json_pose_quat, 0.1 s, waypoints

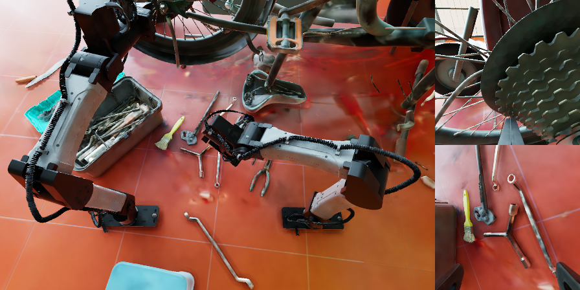R 212 2 147, 46 28 -84, -44 -76 -49, 93. L 435 185 475, 95 -30 -8, -30 -95 1, 0. Camera -154 -4 860, 45 2 -89, 2 -100 -1
{"right": {"position": [0.212, 0.002, 0.147], "rotation": [0.208, -0.918, 0.280, -0.187], "gripper": 0.093}, "left": {"position": [0.435, 0.185, 0.475], "rotation": [0.106, 0.727, -0.111, 0.669], "gripper": 0.000}}

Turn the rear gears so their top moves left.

{"right": {"rotation": [0.207, -0.919, 0.280, -0.185], "gripper": 0.094}, "left": {"position": [0.425, 0.155, 0.455], "rotation": [0.132, 0.712, -0.137, 0.676]}}
